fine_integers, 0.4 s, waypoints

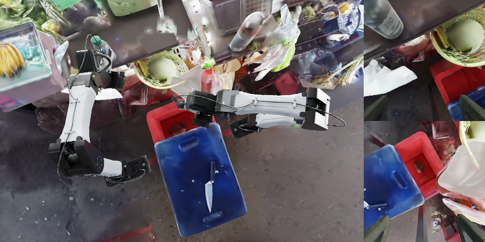R 132 -87 4, 18 27 -95, 87 -49 2, 92. L 391 199 32, 35 -17 -92, -47 -88 -1, 92. Camera 4 -1 867, 13 -1 -99, -35 -94 -4
13208,-8683,411,-25490,-15071,-4443,9164,39105,19907,3214,29090,-7230,5880,9183

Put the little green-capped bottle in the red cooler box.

5711,-3850,-7563,-22511,-19846,-2332,9220,50416,21963,6730,29815,-3437,7334,9220
